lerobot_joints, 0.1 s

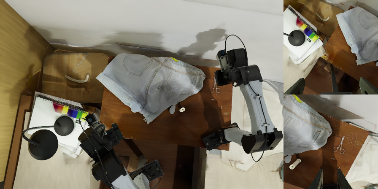R joints -16 82 78 -75 -4 -4, 271 -298 193, 19 1 -98, -20 -98 -5, 24. L joints 13 76 98 -84 7 10, 272 271 319, 48 -2 -88, 0 -100 3, 92. Camera 208 132 1248, 14 -7 -99, -43 -90 0
{"right_j1.pos": -16.5, "right_j2.pos": 82.4, "right_j3.pos": 78.1, "right_j4.pos": -75.1, "right_j5.pos": -3.7, "right_j6.pos": -4.0, "right_grip.pos": 26, "left_j1.pos": 12.5, "left_j2.pos": 76.0, "left_j3.pos": 98.0, "left_j4.pos": -84.1, "left_j5.pos": 7.1, "left_j6.pos": 10.3, "left_grip.pos": 100}

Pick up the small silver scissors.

{"right_j1.pos": -18.4, "right_j2.pos": 86.1, "right_j3.pos": 74.8, "right_j4.pos": -71.6, "right_j5.pos": -2.6, "right_j6.pos": -1.4, "right_grip.pos": 26, "left_j1.pos": 12.5, "left_j2.pos": 76.0, "left_j3.pos": 98.0, "left_j4.pos": -84.1, "left_j5.pos": 7.1, "left_j6.pos": 10.3, "left_grip.pos": 100}
